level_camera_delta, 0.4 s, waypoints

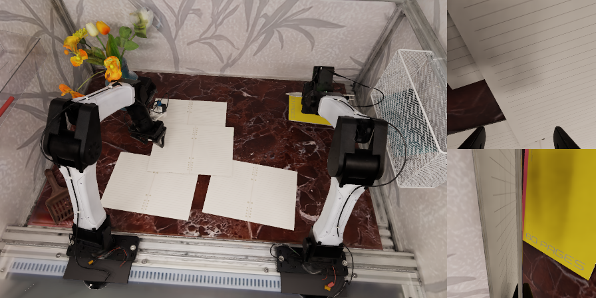R 324 741 688, 13 68 72, -4 73 -68, 2. L -228 807 527, 14 99 -9, 93 -16 -32, 61. Camera 860, 2 85 53, 100 -2 0

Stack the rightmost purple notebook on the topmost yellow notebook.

R510508510501506495498 L500498500500499501501
